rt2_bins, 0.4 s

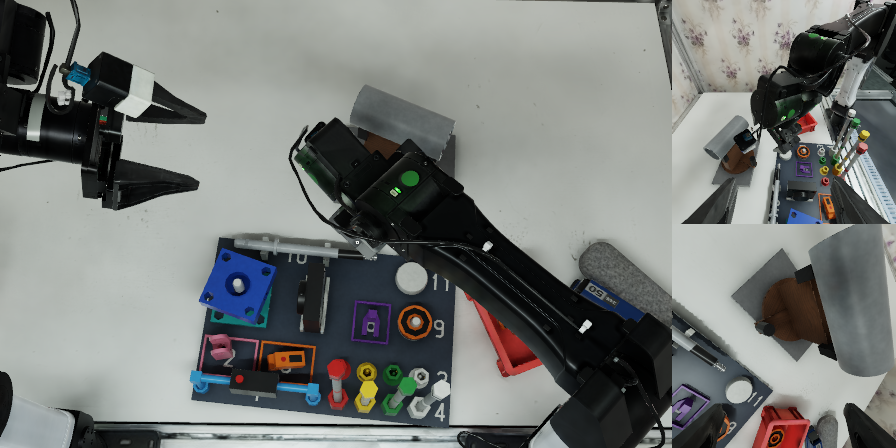R 310 -94 187, 48 -14 -87, 60 -67 43, 83. L 269 114 391, -2 -96 -28, -100 1 3, 64. Camera -23 -23 990, 34 0 -94, 1 -100 1

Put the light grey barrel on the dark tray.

0 156 139 137 90 128 134 17 128 128 128 128 128 128 71
